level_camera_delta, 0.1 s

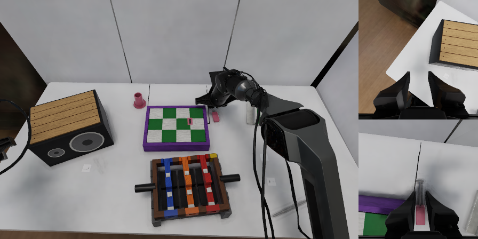R 135 614 541, -5 93 37, 99 -1 14, 24. L -464 456 225, -25 89 39, 84 0 54, 43. Camera 637, 0 79 61, 100 0 0

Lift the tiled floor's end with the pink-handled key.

R499508503500500501499 L500500500500500500502
